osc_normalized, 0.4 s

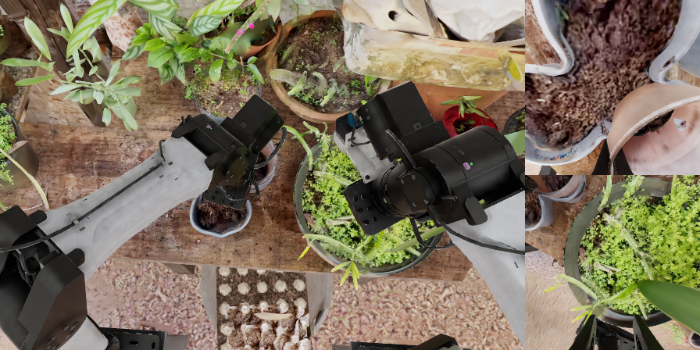R 232 -151 221, 17 9 -98, 50 -86 1, 35. L 299 51 86, 18 -5 -98, 95 -25 18, 4. Camera 51 -7 797, 35 2 -94, 5 -100 0

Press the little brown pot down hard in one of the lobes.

[0.000, 0.000, 0.000, 0.000, 0.000, 0.000, 0.24, -0.008, 0.003, 0.133, 0.004, 0.007, -0.001, 1.00]
